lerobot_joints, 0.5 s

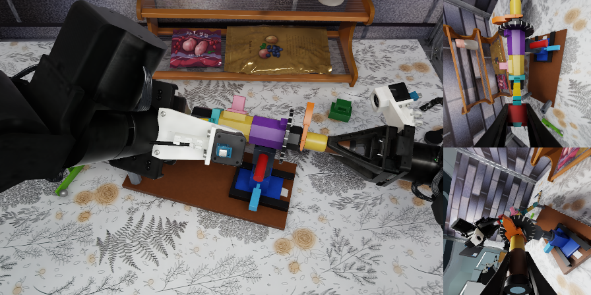R joints -8 84 21 57 -82 64, 276 -174 173, 28 96 -2, 31 -11 -94, 23. L joints -50 74 68 -39 -12 66, 264 49 240, 62 -39 -68, -67 19 -72, 30. Camera -30 4 590, 59 -2 -81, -2 -100 1
{"right_j1.pos": -7.8, "right_j2.pos": 84.3, "right_j3.pos": 20.9, "right_j4.pos": 56.5, "right_j5.pos": -81.9, "right_j6.pos": 63.7, "right_grip.pos": 25, "left_j1.pos": -49.6, "left_j2.pos": 73.5, "left_j3.pos": 68.4, "left_j4.pos": -39.3, "left_j5.pos": -12.1, "left_j6.pos": 66.3, "left_grip.pos": 32}

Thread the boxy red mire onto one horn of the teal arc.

{"right_j1.pos": -7.8, "right_j2.pos": 84.3, "right_j3.pos": 20.9, "right_j4.pos": 56.6, "right_j5.pos": -82.1, "right_j6.pos": 63.7, "right_grip.pos": 0, "left_j1.pos": -52.8, "left_j2.pos": 77.6, "left_j3.pos": 70.6, "left_j4.pos": -40.3, "left_j5.pos": -19.1, "left_j6.pos": 61.9, "left_grip.pos": 29}
